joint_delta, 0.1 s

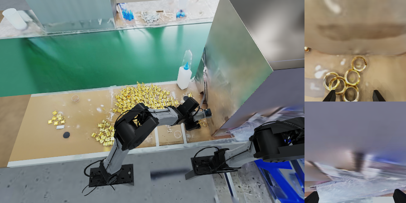R joints -98 94 80 -86 -56 -104, 105 -531 224, 84 -2 -55, 0 -100 3, 95. L joints -59 122 74 -4 20 23, 215 -218 24, 0 -67 -74, -100 -1 0, 50. Camera -93 47 840, 50 -3 -87, -10 -100 -2

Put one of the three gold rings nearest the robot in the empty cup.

L495501498499495498465
